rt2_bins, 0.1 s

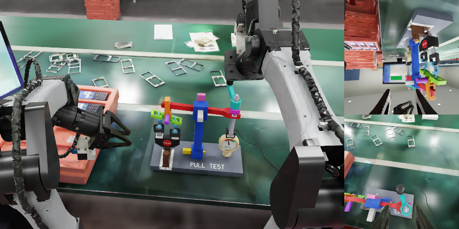R 386 -140 337, 74 13 -66, 17 -99 -1, 36. L 274 128 190, 22 -79 -57, 97 26 2, 36. Camera -262 -45 730, 76 8 -64, 10 -99 0

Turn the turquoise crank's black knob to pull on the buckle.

0 128 128 130 128 126 128 156 128 128 128 128 128 128 156
